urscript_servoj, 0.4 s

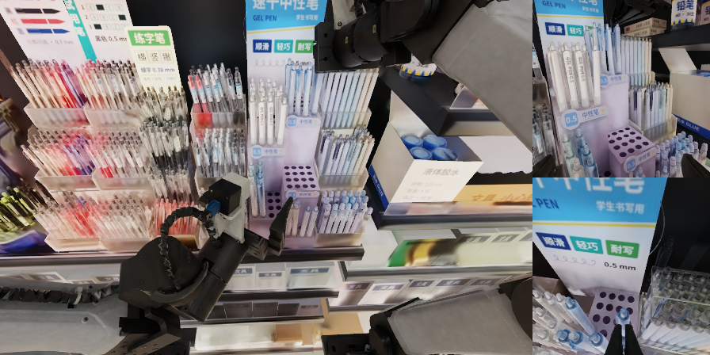R joints 17 78 95 -44 6 4, 382 -130 400, 88 16 -44, 18 -98 -1, 4. L joints -73 60 10 65 -39 11, 189 -12 249, 83 -52 20, -53 -85 -2, 93. Camera -84 -1 544, 72 -5 -69, -4 -100 2
servoj([0.2969, 1.3554, 1.6657, -0.7740, 0.1024, 0.0613]) # right
rq_move(243) # right
servoj([-1.2658, 1.0439, 0.1719, 1.1303, -0.6889, 0.1846]) # left
rq_move(0) # left

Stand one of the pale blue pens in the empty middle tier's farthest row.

servoj([0.3196, 1.4817, 2.0831, -1.0463, 0.1269, 0.0672]) # right
rq_move(255) # right
